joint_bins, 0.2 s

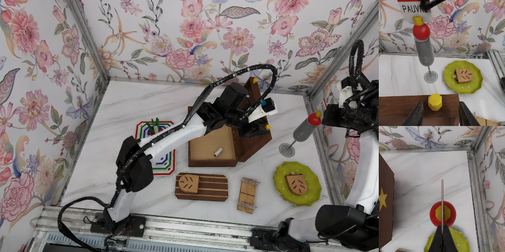R joints -21 85 101 -65 -14 -14, 362 -392 329, 67 1 -74, -2 -100 -3, 1. L joints -48 118 114 -26 34 17, 315 -189 291, 7 -91 -42, -100 -7 0, 42. Camera -101 41 899, 54 4 -84, 9 -100 2

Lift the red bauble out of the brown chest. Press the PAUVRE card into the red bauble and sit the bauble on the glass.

128 126 122 132 128 128 0 127 132 133 128 127 127 111
